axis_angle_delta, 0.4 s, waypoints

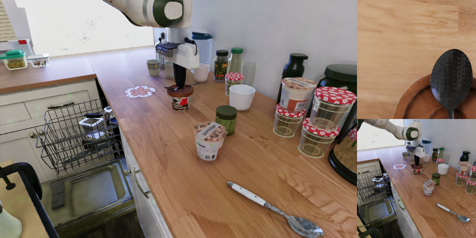R 671 -40 96, 0 0 -100, 26 96 0, 8. Camera 129 -542 384, 62 59 -51, 68 -73 -2

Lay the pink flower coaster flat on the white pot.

position: 0.2 0.0 0.1; rotation: 0.70 0.23 0.68 0.1; gripper: 2.3
